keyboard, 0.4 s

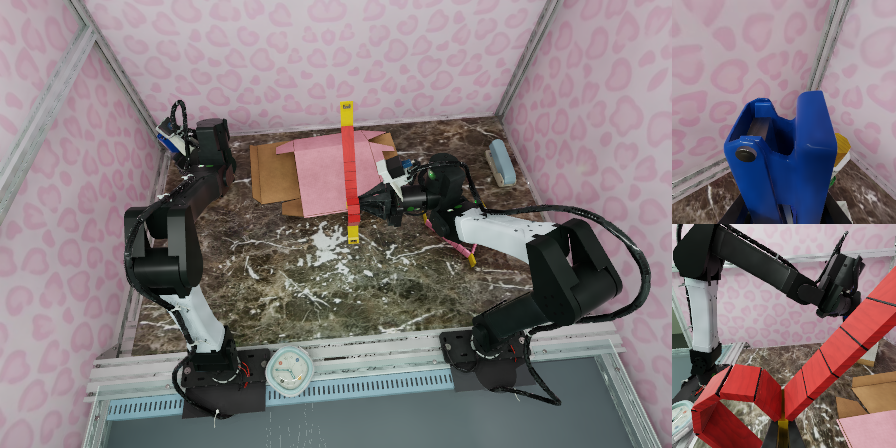R 29 624 432, -100 2 -7, -7 8 99, 5. L -412 659 628, -78 28 56, 53 -16 83, 39. Camera 869, -2 85 52, 100 3 0

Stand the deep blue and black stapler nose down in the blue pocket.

R> d1 r3 s1 i1 j1 x5 L> x39
